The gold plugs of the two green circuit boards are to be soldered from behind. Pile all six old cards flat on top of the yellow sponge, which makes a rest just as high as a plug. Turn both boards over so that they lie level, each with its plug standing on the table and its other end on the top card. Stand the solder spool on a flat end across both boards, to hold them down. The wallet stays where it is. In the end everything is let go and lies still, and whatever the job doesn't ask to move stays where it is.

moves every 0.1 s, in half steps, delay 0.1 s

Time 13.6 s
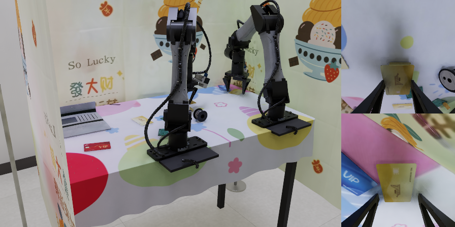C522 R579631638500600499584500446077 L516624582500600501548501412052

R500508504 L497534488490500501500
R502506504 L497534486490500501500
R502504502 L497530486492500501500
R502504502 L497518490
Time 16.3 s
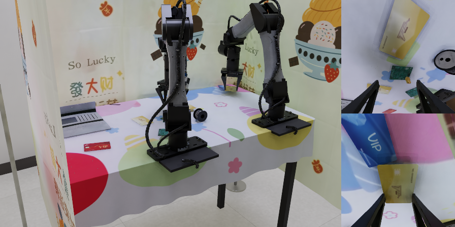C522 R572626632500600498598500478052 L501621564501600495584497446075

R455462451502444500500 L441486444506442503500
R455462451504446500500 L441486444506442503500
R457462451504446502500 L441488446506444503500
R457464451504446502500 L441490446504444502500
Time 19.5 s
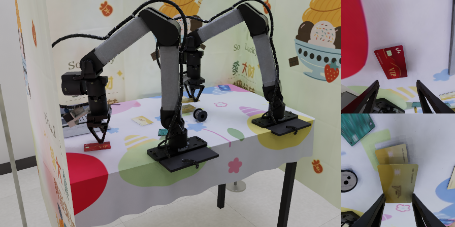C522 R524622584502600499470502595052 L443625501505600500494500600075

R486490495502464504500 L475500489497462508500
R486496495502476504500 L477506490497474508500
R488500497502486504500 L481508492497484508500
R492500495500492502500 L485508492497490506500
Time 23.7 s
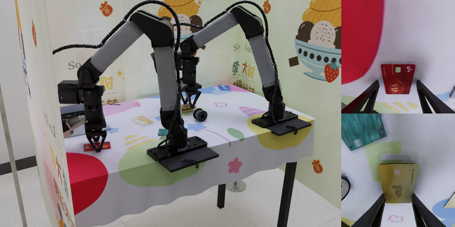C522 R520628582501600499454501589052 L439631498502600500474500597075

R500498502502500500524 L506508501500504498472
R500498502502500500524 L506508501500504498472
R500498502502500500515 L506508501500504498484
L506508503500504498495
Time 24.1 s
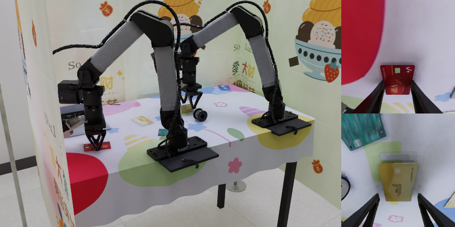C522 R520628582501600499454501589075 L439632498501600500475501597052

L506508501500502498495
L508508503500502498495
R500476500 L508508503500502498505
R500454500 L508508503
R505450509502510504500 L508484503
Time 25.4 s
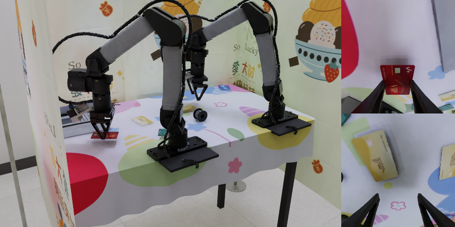C522 R529621593498600503480496598075 L446624507501600500505500600052

R526480561510536515500 L566478557500556498500
R526482561510536515500 L566478559500554498500
R528480563510536515500 L564480559500554498500
R527480565510536517500 L566482557500554498500
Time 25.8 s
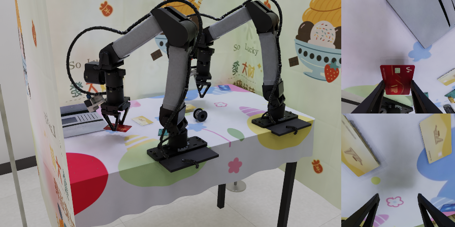C522 R534621601495600507499493600075 L455622517501600499535500594052

R528480563510536517500 L567482555500552498500
R528482563512536517500 L567484555500552498500
R526482563512536515500 L565484555500552500500
R525482565512536515500 L565484555500552500500
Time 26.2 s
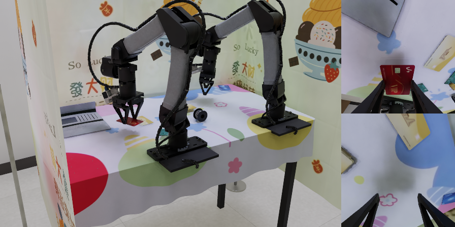C522 R540621610492599511519491598075 L464621527501600499560500580052

R525482567512538515500 L563484555500552500500
R527482565512538517500 L561484555500552500500
R527482565512538515500 L559482556502552500500
R527482565514536516500 L554480560502552500500
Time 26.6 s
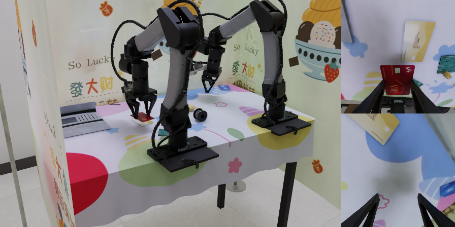C522 R546621619490598515538489592075 L475620536501600498581501559052

R527482567514536516500 L554482564502552500500
R529484569514536516500 L554482564502552500500
R529484569514538516500 L556484564502552500500
R529488569514538516500 L556484564502552500500
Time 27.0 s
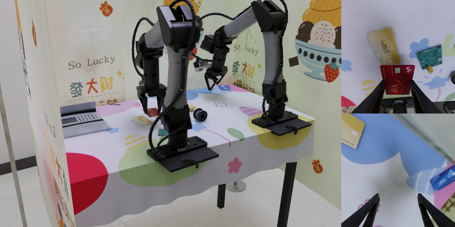C522 R551621627489597521555488583075 L484619546501600497594500534052

R529490569513536513500 L555484566502552500500
R531494570513536513500 L555484566502554500500
R531498570511538513500 L555484566502554498500
R527500571511538513500 L556486562502554498500
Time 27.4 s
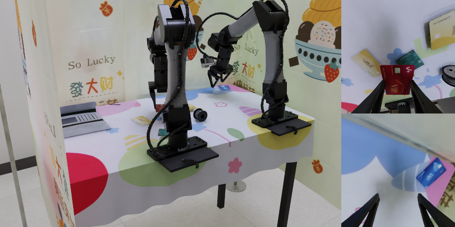C522 R557620636488596527570489571075 L493619556500600497600500507052

R525498571513538513500 L556486560502554498500
R521492571515538514500 L555488554502556498500
R519486572517538514500 L553488552502558498500
R517486572517538514500 L547488547500558498500
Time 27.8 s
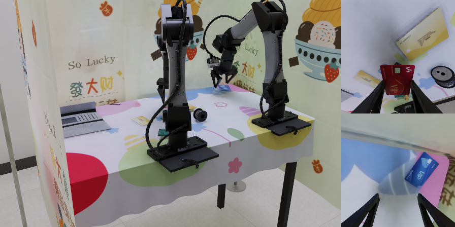C522 R562623642490595530582491556075 L501619566499600498598500479052

R517486570517540512500 L546490545500558498500
R517488566517540512500 L542490541500558498500
R516488562517540512500 L541492534500560498500
R514488560517542512500 L537492530500560498500
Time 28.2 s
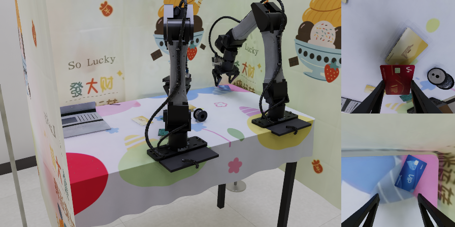C522 R565624648492594534591493540075 L507619573499600498588500453052

R514486558517542512500 L533492528500560498500
R509484549517530510500 L524490517500544498500
R509484547517532510500 L523490514500546498500
R507486545517532510500 L521492514500548498500
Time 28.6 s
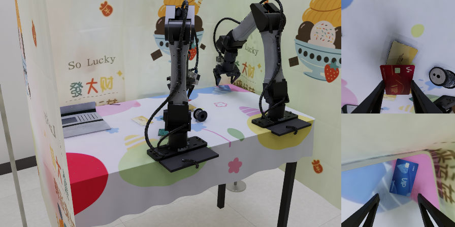C522 R567625652495592538597495524075 L511620577499600498574500433052

R506488539513528507500 L521492514500540498500
R508492537513530509500 L521494512500544498500
R506492535513534509500 L519494510500548498500
R505496533513528507500 L517498510500540498500
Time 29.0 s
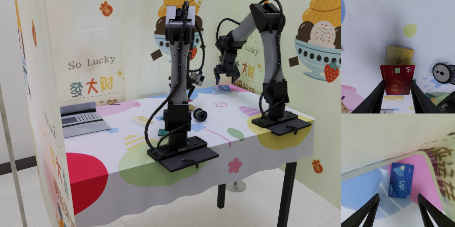C522 R568625654497591540599498511075 L512621578498600498560500420052

R505502529512518505500 L515502508500526498500
R503506526512510503500 L513506507500516498500
R504504523510506501500 L513502507502510498500
R504504519508504501500 L514500505502508496500
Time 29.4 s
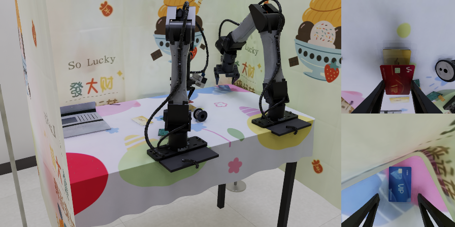C522 R568626655499590543600500503075 L512622579498600498550499413052

R504498519508504501500 L514498503502506496500
R502498516506504501500 L514498501
R502498516506504499500 L512498499
R504498517506504499500 L512498497
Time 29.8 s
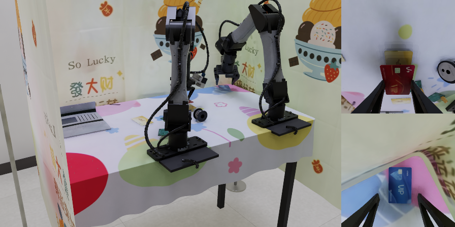C522 R568626656499590543600500502075 L513622580498600499548500413052

R503498514506502499500 L512498497
R501494512 L510498497
R501494508 L508498497
R502496504 L504498496
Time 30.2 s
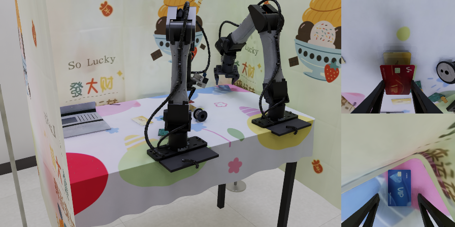C522 R568626657500589545600500501075 L514622579498600499547500412053

L502498498
hold
hold
hold
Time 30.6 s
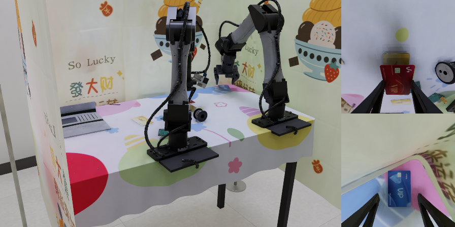C522 R569626657500589546600500501075 L514622579499600499547499412053

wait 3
R501508506 L504506504498498502500
R501516510 L507512507
R501522512 L509516511498498504500
R499522512 L509520515
R499514510 L506516517
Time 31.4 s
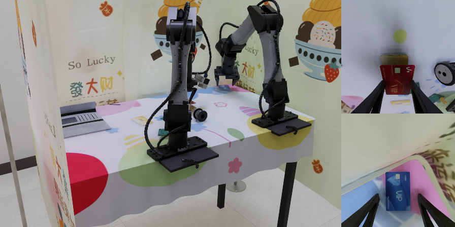C522 R569629658500589545600500500075 L515623579499600497546498411053

R497512508 L502514516
R497514506 L500514516504496504500
R496520504 L500516516504496504500
R496522500 L499518514
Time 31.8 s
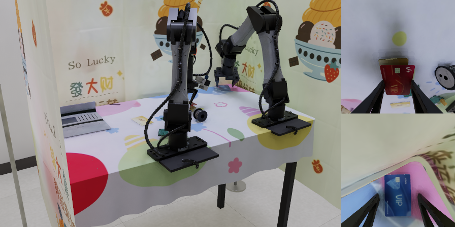C522 R569630660500589546600500500075 L516625579499600497546497411053

R498518496 L497516512
R499514494 L497514510
R499512492 L495512508
R501512492 L495512508
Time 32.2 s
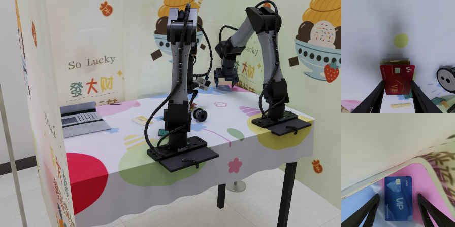C522 R569631661500588547600500500075 L516626580499600497546498411053

R501512492 L495512508
R499510492 L495510506
R499508494 L497506506
R499508494 L500500504
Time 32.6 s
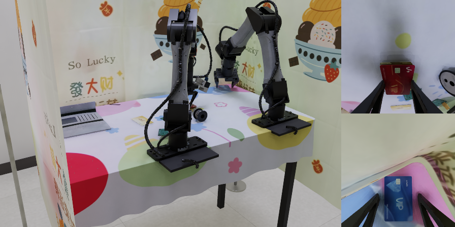C522 R569631660500588547600500500075 L516627580498600497547498412053

R499508494
R499508494
R501508494
R501508494
R501508494
R501508494
R501508494
R501506494
R503506494496500500472 L500500500500502498524
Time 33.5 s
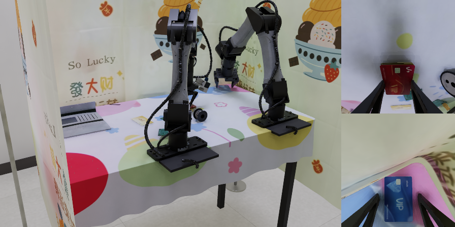C522 R569631661500588548600500501075 L516627581497600497548499412053

R503508494496500500472 L500500500500502498524
R503508492496500500485 L500500500500502500515
R503506492
R503506492496502500495
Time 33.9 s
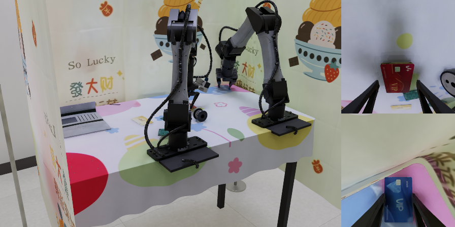C522 R569631661499588548600500501052 L516627581497600497548499412075

R503506492496502500495
R503506492496502500506 L500478500
R503506492 L500456500
R503482492 L494452495500488500500
R503458492 L487458487500476500500
R494450481496484500500 L475468471498464500500
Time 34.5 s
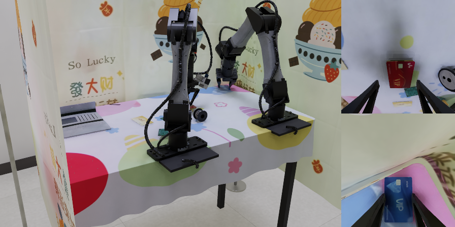C522 R569631661499588547600500501052 L516624582497600498548500412075

R485444472498470500500 L465466466500458498500
R469438455504456502500 L456468463502454498500
R453434445508450503500 L452476457500454498500
R457434467512462505500 L469484465498466498500
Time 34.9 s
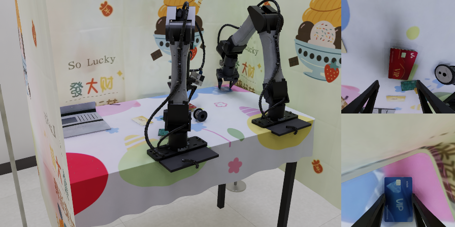C522 R569631653496592539599499514052 L511620579497600498563500422075

R445432470515460508500 L471488465498466498500
R441432468519456508500 L469490465500464498500
R454436475519466508500 L475490467500470498500
R446432474519462510500 L471488471502466498500
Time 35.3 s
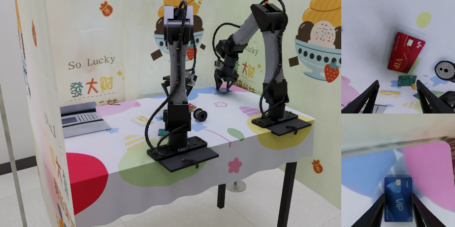C522 R563629643488593535594500533052 L506620575497600496574499433075

R443432472519458510500 L469488471502464498500
R452440479519466510500 L475492473502470498500
R445440470519462510500 L473490473504466498500
R443440466519458510500 L471492471504464498500
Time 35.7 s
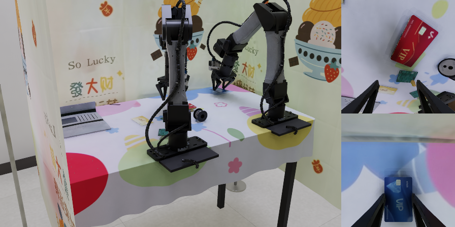C522 R558626635481593532587501550052 L501619572498600496583500444075

R450442477517466510500 L474492475504470498500
R445440468517462512500 L470492475504468498500
R442442462517460512500 L470494475504464498500
R451446471517466512500 L476494477504470498500
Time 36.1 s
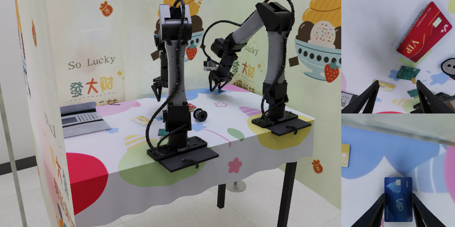C522 R552625627475593528576501565052 L497619569498600496590500456075

R443444464515462514500 L472494475504468498500
R442446460515460514500 L470496475504464498500
R453448471515468514500 L476496477504470498500
R446448460515462514500 L474496477504468498500
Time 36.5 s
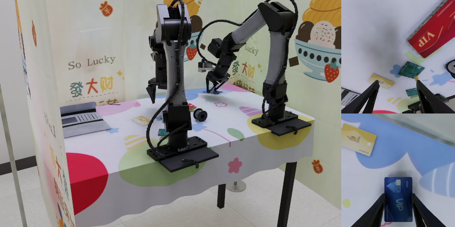C522 R547624618469592522563502578052 L492620566499600495595500470075

R442448458515460514500 L472498475506466499500
R451450469515468514500 L476496477506470501500
R444450460512462515500 L472498475504468500500
R442452454512460515500 L472498477506466501500
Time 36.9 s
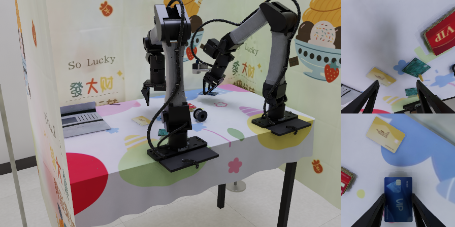C522 R541623610465592516547503588052 L487620563499600495599500483075

R449452467512468515500 L476500477504470500500
R444452456512462515500 L474500475504468500500
R443452452512460517500 L472498477504464500500
R449452465512468517500 L476498477504470500500
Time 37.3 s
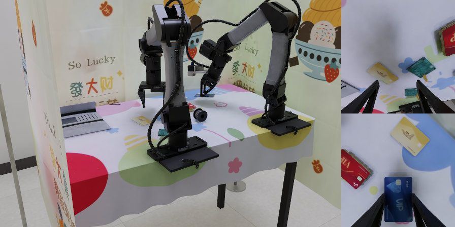C522 R536623602463592509531504595052 L483621560499600495600500496075

R444452460510462517500 L476500477504468500500
R444452458510458517500 L476502477506464501500
R438452453510452517500 L472504475506458501500
R433452451508446519500 L472504477506456501500
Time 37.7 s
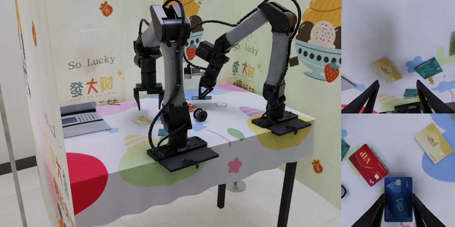C522 R532623593461592501512504599052 L479622557500600495599501512075

R442454474508462519500 L483500486506468501500
R448458479508462519500 L487500489504466500500
R450460479506460517500 L489500487504466500500
R452458483506464517500 L491502487504470500500
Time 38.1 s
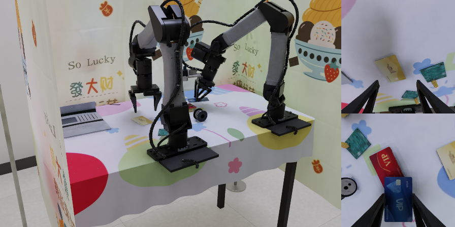C522 R528622587461592492492505600052 L475623555500600496596501527075

R451460485506460519500 L491504485504466500500
R457462486506460519500 L493504487504466500500
R459462488506464519500 L493502489504468500500
R459462488504458519500 L495500489504464500500
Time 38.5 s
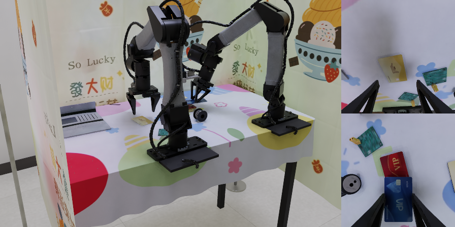C522 R525623583463591485475506597052 L474624554500600496592501540075

R461464488504452519500 L497502490504460500500
R463468492504462519500 L497508490504468500500
R468474497504474517500 L499512492504478500500
R474478499504486517500 L499514494504486500500
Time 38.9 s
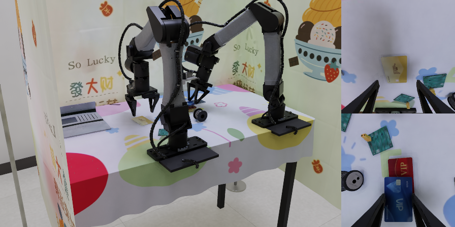C522 R523624581465591477458506590052 L473625554500600497585501552075

R472474503506492517500 L499510494502490500500
R471470505506494517500 L499506494502492500500
R471470505504496517500 L499504492502492500500
R474470503505496515500 L501504492500492500500
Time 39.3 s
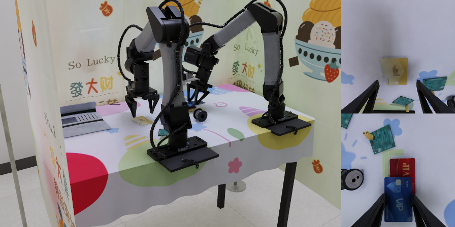C522 R523624581465591476455506589052 L473626554500600498584501554075

R474470503505496515500 L501504490500492498500
R474470503505496515500 L501502490500494498500
R476470503505496515500 L501502492
R477472506505498513500 L500500496
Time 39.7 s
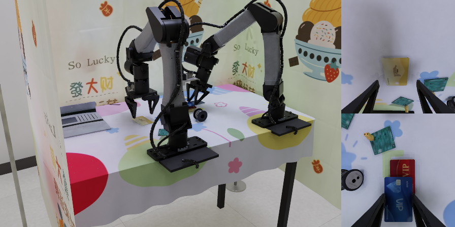C522 R523624581464590476454505588052 L473627553501600498583501556075

R481474506505500511500
R487478505503500508500 L500496500
R494486503 L500496500
R498494502 L500496500
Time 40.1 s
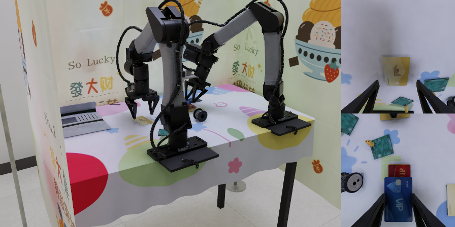C522 R520621582460589477453502588052 L473627553501600498582500557075

hold
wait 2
R490508495 L498506500
R479512490 L496512500
R479514490 L496514500
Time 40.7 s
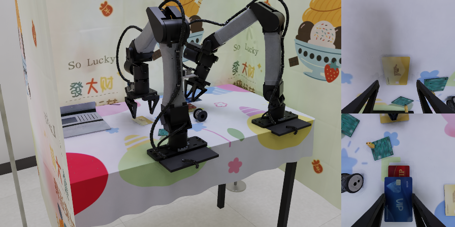C522 R519621581459588477452501588052 L473627553501600498582500557075

R479520492 L496516502
R483526494499504494500 L496516502
R484530494499506492500 L496518502498500500500
R484528496499506492500 L498520500
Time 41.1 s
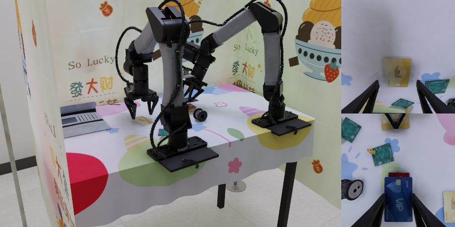C522 R516621579458588476451500587052 L472628553500600500582500557075

R492530501501506492500 L500524498
R497532506501506492500 L500528496
R501536506501506492500 L500532496
R503534506501504492500 L500526498
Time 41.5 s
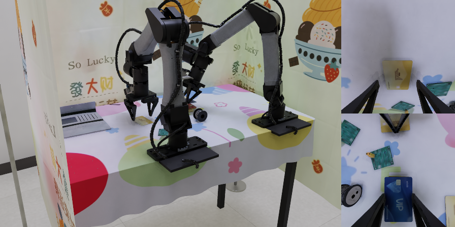C522 R513622578458587476451500587052 L472629553500600500582500558075

R508532505501504492500 L500520500
R510530503501504490500 L500516500
R510530503501504490500 L500514498
R512530501501504490500 L500514496
